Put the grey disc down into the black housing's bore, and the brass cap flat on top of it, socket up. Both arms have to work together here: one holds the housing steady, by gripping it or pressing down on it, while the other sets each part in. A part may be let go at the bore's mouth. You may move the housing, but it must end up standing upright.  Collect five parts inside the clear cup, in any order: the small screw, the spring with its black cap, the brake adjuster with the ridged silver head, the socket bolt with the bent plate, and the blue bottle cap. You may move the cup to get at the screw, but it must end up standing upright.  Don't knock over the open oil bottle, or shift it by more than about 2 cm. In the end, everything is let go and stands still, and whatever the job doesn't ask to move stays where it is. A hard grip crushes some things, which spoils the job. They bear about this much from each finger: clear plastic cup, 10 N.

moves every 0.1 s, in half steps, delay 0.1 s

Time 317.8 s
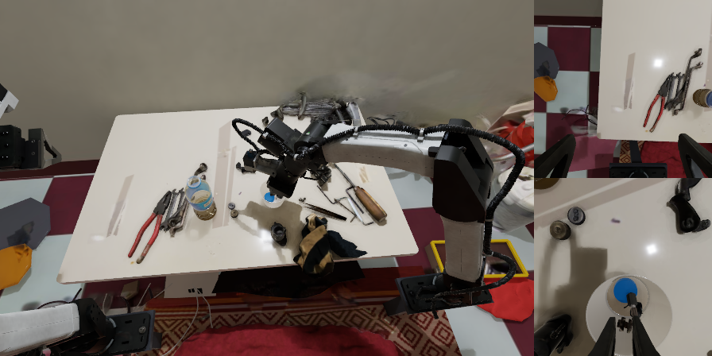C556 R507656347469594511535501594015 L393596328496589545599499511094

R491546506501502494511
R495540503499502494507
R497524503
R495504503
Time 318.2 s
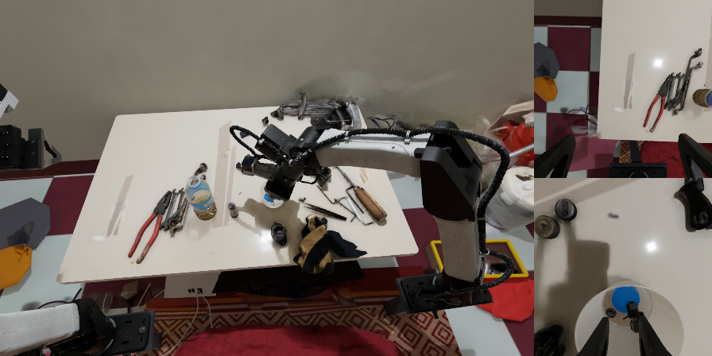C556 R507662347472595510536500593026 L393596328496589545599499511094

R495494505
R497494503
R498494502
R498494502
R498494502
R498494502
R498496502
R498496502
R498496502
R498496502
hold
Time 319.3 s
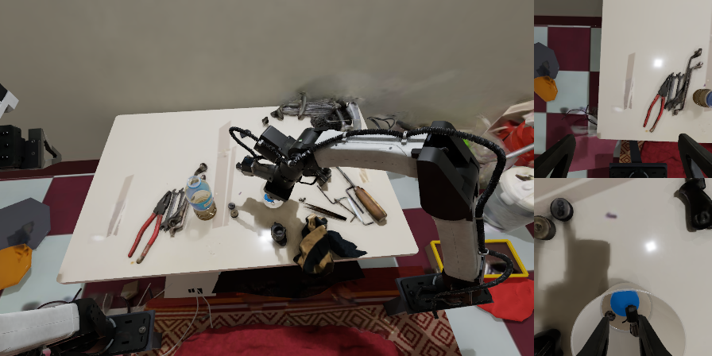C556 R506662347472595511536500593026 L393596328496589545599499511094

hold
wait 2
R509460496498502498500
R518418492497502495500
R531380498500508500500
